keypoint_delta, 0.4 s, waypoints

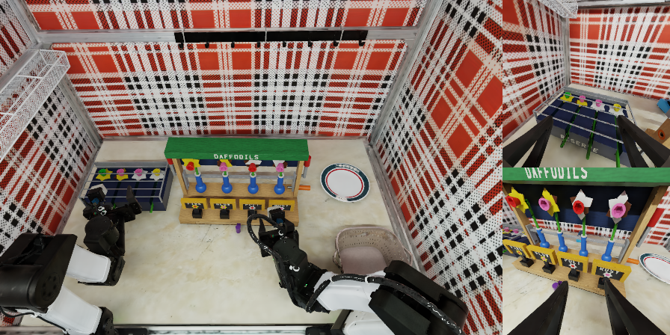R 49 728 411, -22 21 95, 97 -5 23, 51. L -416 715 494, -28 2 96, 96 -7 29, 93. Camera 877, -1 77 64, 100 1 0

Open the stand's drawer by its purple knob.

R463513462489486496478492502
